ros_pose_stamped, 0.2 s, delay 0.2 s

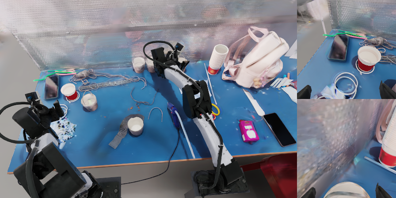R 634 -192 93, 57 -78 -25, -81 -59 0, 75. L 339 461 153, 90 25 -37, 27 -96 1, 88. Camera -95 36 828, 54 -2 -84, -7 -100 -1
right_pose: {position: {x: 0.6340, y: -0.1924, z: 0.0925}, orientation: {x: 0.704, y: -0.359, z: 0.548, w: 0.276}}
right_gripper: {position: 0.0752}
left_pose: {position: {x: 0.3392, y: 0.4614, z: 0.1534}, orientation: {x: -0.819, y: -0.115, z: -0.557, w: 0.073}}
left_gripper: {position: 0.0880}

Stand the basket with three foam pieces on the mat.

right_pose: {position: {x: 0.6338, y: -0.1909, z: 0.0881}, orientation: {x: 0.712, y: -0.346, z: 0.542, w: 0.283}}
right_gripper: {position: 0.0703}
left_pose: {position: {x: 0.3393, y: 0.4613, z: 0.1535}, orientation: {x: -0.820, y: -0.114, z: -0.557, w: 0.073}}
left_gripper: {position: 0.0874}
